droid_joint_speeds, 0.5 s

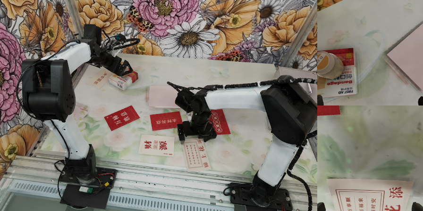R joints 50 101 62 -53 -4 37, 183 -76 28, -6 2 -100, 21 -98 -3, 95. L joints 5 93 75 -33 28 29, 430 256 185, 58 -42 -70, -58 -82 2, 94. Camera -246 20 723, 65 7 -76, 11 -99 0

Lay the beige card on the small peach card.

[0.00, 0.00, 0.00, 0.00, 0.00, 0.00, 0.00, -0.61, -0.59, -0.39, -0.07, -0.28, -0.31, 0.00]
